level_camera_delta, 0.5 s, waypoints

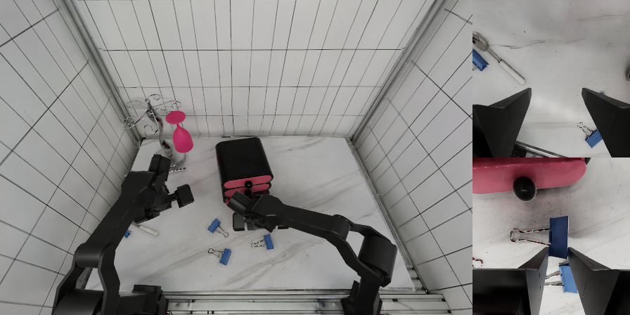R 88 744 305, 11 94 33, 99 -11 0, 21. L -235 666 319, -4 98 19, 92 -4 40, 67. Camera 802, 0 77 64, 100 0 0

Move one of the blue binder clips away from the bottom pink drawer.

R590504547504506508490 L500500500500500500501
